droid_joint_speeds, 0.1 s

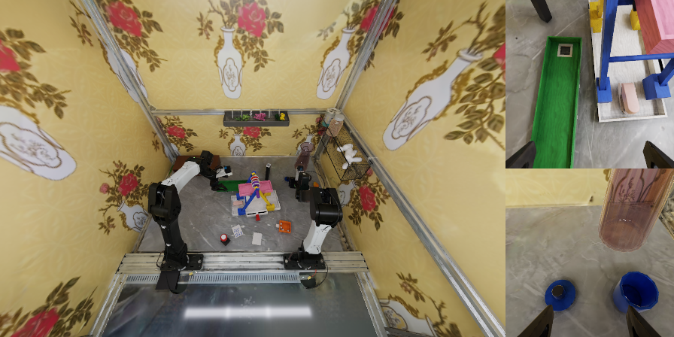R joints -4 107 46 31 0 0, 473 -344 74, 86 -8 -50, -9 -100 0, 66. L joints -13 113 95 -59 37 68, 388 113 154, 4 -62 -78, -100 -7 0, 92. Camera -134 -53 893, 65 0 -76, 0 -100 -1

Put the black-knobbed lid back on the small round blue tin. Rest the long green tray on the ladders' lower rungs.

[0.09, 0.14, 0.28, -0.27, -0.03, -0.01, 0.58, 0.17, 0.25, 0.11, -0.01, 0.01, 0.24, 0.01]
